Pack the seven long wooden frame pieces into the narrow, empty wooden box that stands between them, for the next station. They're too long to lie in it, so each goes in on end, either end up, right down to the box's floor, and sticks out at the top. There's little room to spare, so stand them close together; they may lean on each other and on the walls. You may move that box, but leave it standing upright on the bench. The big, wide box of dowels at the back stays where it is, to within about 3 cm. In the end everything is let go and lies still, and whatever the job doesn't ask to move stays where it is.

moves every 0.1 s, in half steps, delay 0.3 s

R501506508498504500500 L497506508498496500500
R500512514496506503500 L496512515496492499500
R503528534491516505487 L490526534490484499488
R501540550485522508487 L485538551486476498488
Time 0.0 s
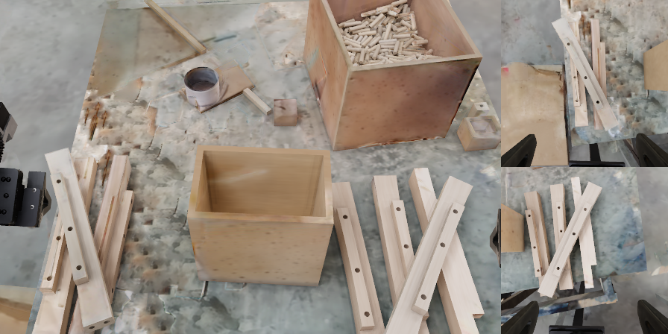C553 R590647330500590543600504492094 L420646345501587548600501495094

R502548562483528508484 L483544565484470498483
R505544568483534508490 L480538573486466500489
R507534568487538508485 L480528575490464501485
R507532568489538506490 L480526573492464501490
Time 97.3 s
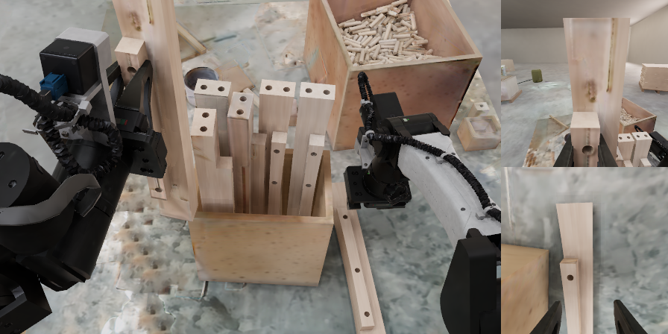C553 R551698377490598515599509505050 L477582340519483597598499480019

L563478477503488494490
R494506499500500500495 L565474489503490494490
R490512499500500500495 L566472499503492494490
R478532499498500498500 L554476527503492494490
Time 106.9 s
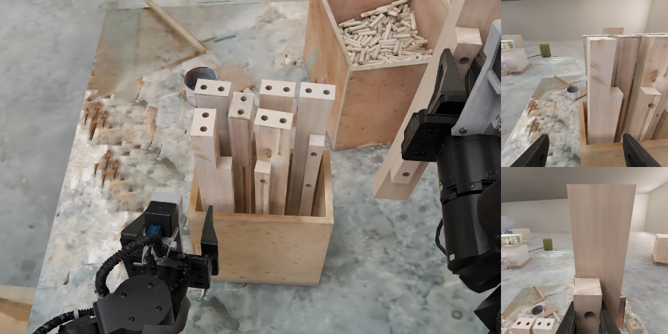C553 R547578341505484599600503495020 L475643341509505599600501490072

R488518514495498497490 L408490474469502498508
R488518514495498495490 L415490471469502496506
R487518512495498497490 L440488472477502495500
R491512507 L452488470481504493506
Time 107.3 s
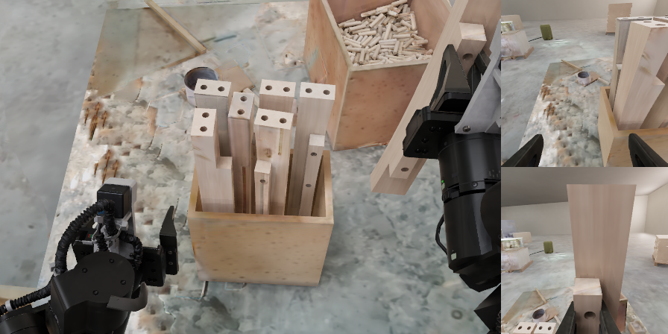C553 R548577341505483598600504495020 L460642340507521598600503493083

R494506501 L459488469485504492506
L456480472488500489500
L462470473494500489500
L468468476498500488500
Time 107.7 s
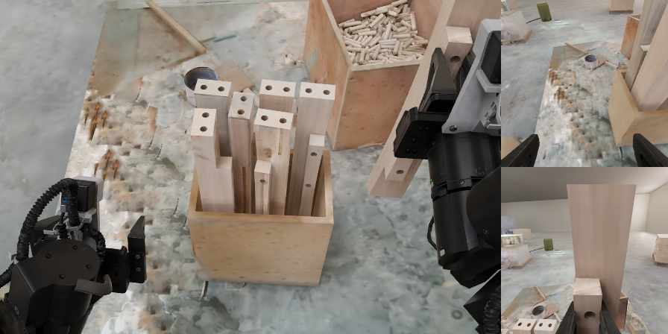C553 R546579343505485599600502496020 L452644337506533594600505492090

L477468483500500488500
L480466485502500488500
L480462485504498485500
L477460483506498485500
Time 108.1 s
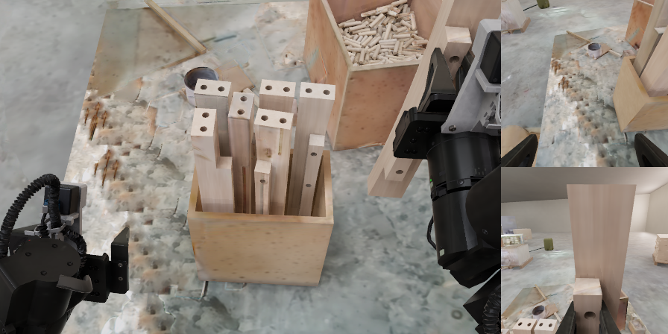C553 R546579343505485599600502496020 L447646334505541591599506492091

L477460483506498485500
L478458485506496485500
L484458488508498485500
L489456491510498485500
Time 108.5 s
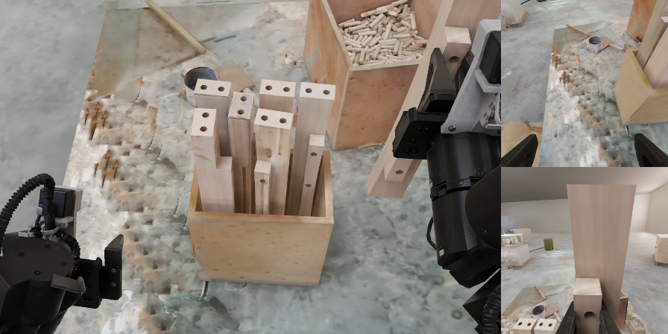C553 R546579343504485599600502496020 L445647332505544589599507491091

L491458493510498485500
L491458495510496485500
L491456495512496484500
L492456497512496484500
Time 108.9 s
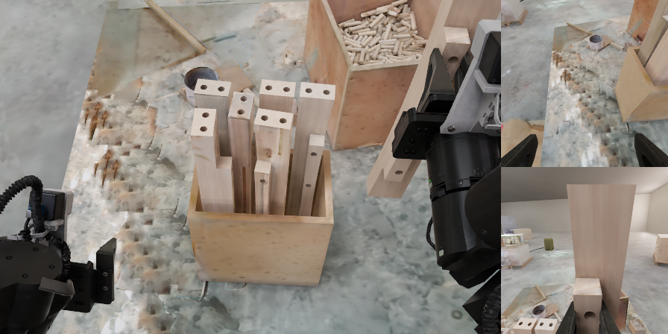C553 R546579343504485599600502496020 L444647331505545589599506491091

L492462497510498486500
L496476501507498491500
L500484500505500495500
L504494501
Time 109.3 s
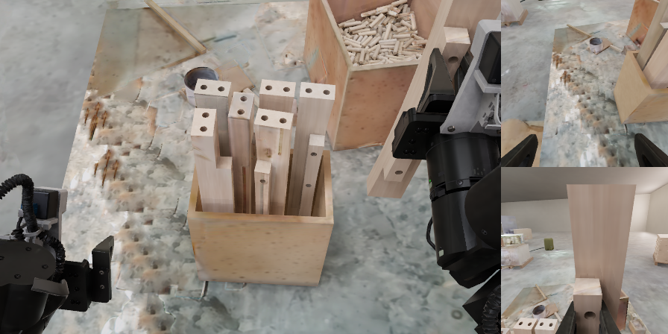C553 R546579343504485599600502496020 L443644331506543590600503492091

L505496503
L505496503
L505496503
L504496501
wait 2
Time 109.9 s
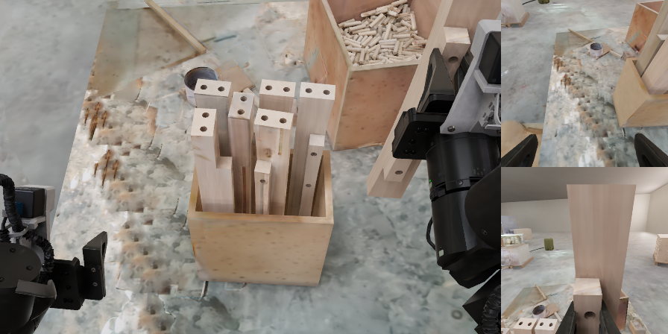C553 R546579343504485599600502496020 L442642330506541591600500493091

hold
hold
hold
R493500505
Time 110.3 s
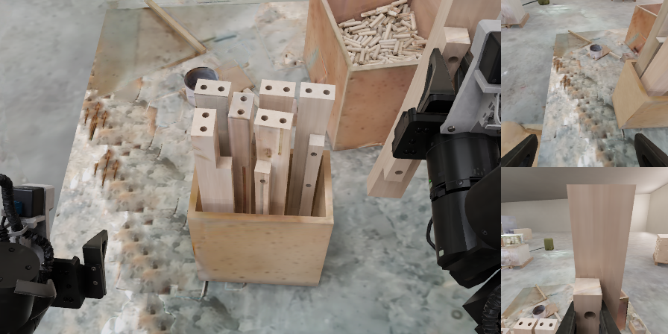C553 R546579343504485599600502496020 L443641331506540591600500493091

R483500508
R460500520498502498490
R442500532496504499490
R427496544496506499490
R426490547498508498490
R433484541500510500490
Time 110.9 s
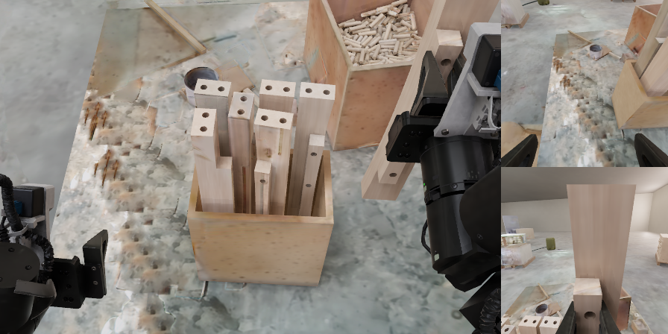C553 R541580344502486599600501498020 L443641331507540591600500493091

R439476539503510504490
R444482536503512504490
R452490533503512504490
R465498525500510502490
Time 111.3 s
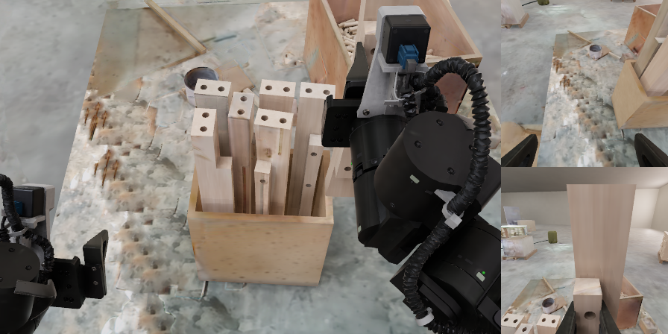C553 R528582350501490600600498499020 L443641331507540591600500493091

R480508519500510502490
R492512513502508502490
R495514511505508503490
R494522513502506502490
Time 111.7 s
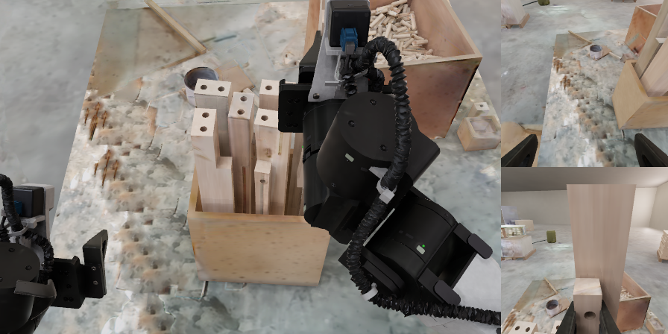C553 R519584355503491600600498497020 L443641331506540591600500493091

R491524511
R495514507
R499510504
R501514504
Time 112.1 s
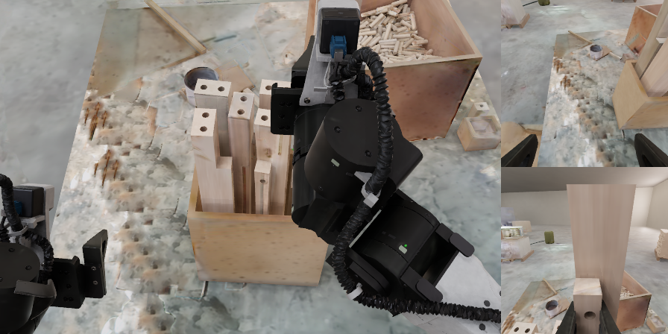C553 R518586355505491599600500495020 L443641331506540591600500493091

R503516504
R504510501
R508498499
R512488496505504503490
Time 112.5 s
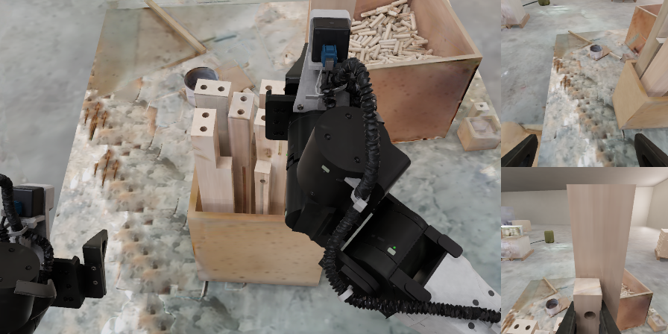C553 R517589356505491600600499495020 L443641331506540591600500493091

R511484494505504503490
R512488496504504501490
R512490496
R510492497
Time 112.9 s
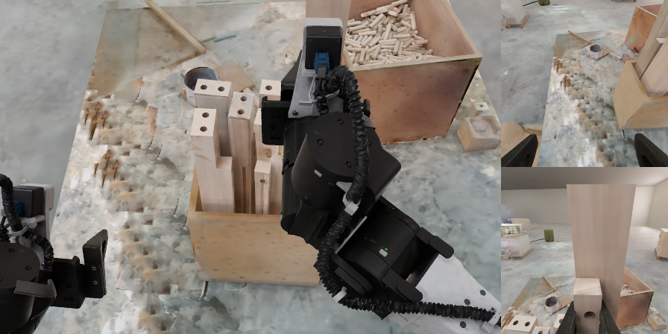C553 R516591357505491600600499495020 L443641331506540591600500493091

R508494497
R504498499
hold
hold
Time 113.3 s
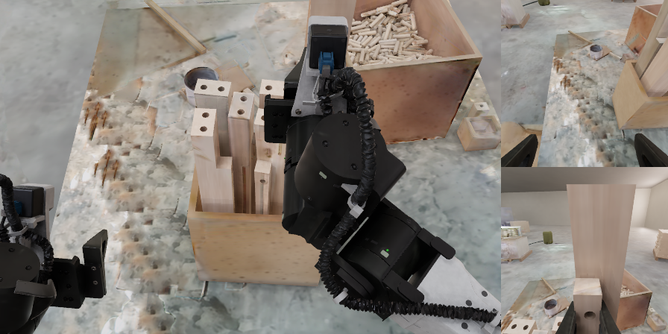C553 R517590356506490599600499494020 L443641331506540591600500493091

R498504502
R498504502
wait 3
R498512502
R498522502
R498540502
R500548500
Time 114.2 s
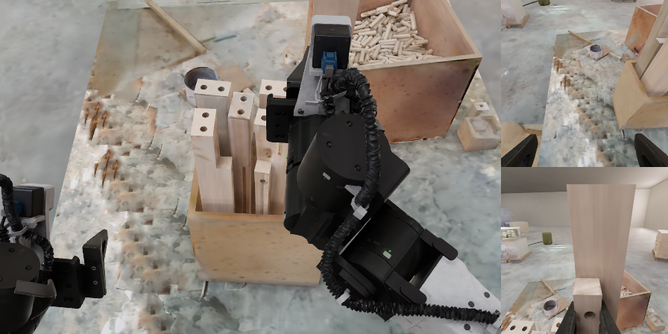C553 R518590356506490599600499494020 L443641331506540591600500493091

R502556498
R504560497507500507490
R503560495507500509490
R503560495507500509490
